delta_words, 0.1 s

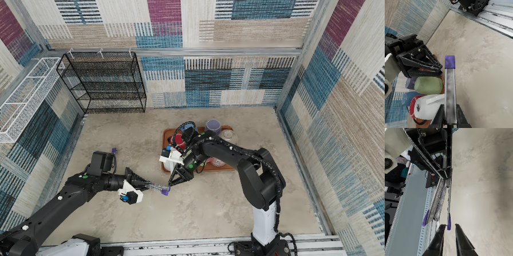R -92 739 340, -71 52 -47, -6 63 78, 15. L -180 732 327, 86 49 14, -29 69 -66, 16. Camera 883, -1 77 64, 100 2 0

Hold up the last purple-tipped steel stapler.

R right 23 up 14 away 13 tipaway 5 cw 2 tipleft 3 open 14 L right 2 up 1 away 1 tipnear 2 ccw 1 tipright 1 close 16
